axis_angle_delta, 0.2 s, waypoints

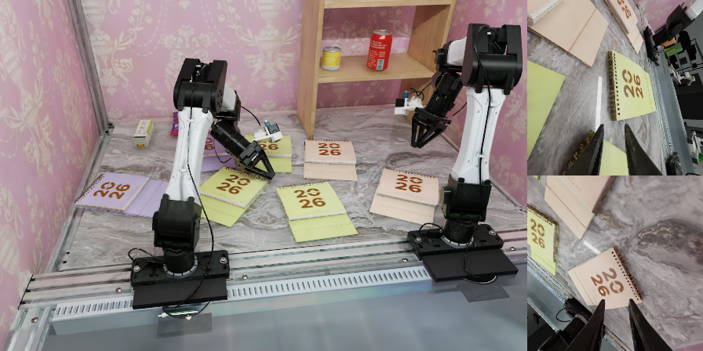R 293 -338 107, -10 37 -92, 47 -80 -38, 32. L 295 75 41, -50 -68 -53, -74 2 68, 28. Camera -635 224 657, 83 -12 -55, -14 -99 0

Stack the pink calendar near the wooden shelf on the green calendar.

right position: 0.0 0.0 0.0; gripper: 3.2
left position: 0.0 0.3 1.1; rotation: -0.02 0.88 0.48 2.1; gripper: 2.9
